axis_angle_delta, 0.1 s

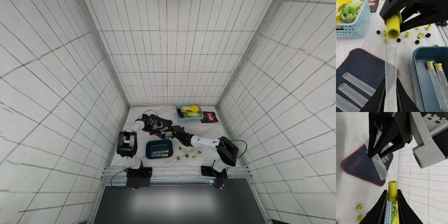R 321 64 167, 73 54 -42, 46 7 89, 21. L 319 150 113, 5 -76 -65, -100 -8 1, 18. Camera -126 69 923, 64 0 -76, -1 -100 0

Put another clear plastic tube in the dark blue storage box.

right position: 0.2 0.6 -0.2; rotation: -1.00 0.06 0.02 0.5; gripper: 0.6
left position: 0.0 0.0 0.0; rotation: -0.05 -0.86 -0.51 0.1; gripper: 0.5
